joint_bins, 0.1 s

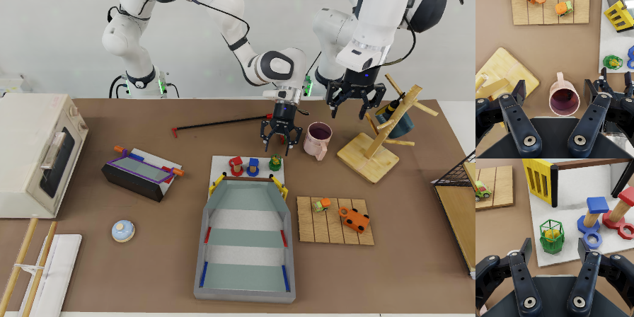R joints 75 32 -16 -101 -61 127 120, 446 137 56, 77 -19 -61, -24 -97 0, 65. L joints -44 -24 22 -128 13 117 -19, 480 306 271, 18 -1 -98, -8 -100 0, 73. Camera 1060 -9 886, -58 1 -82, 1 100 1

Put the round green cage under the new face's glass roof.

128 129 128 128 128 129 128 188 128 128 128 128 128 128 128 211
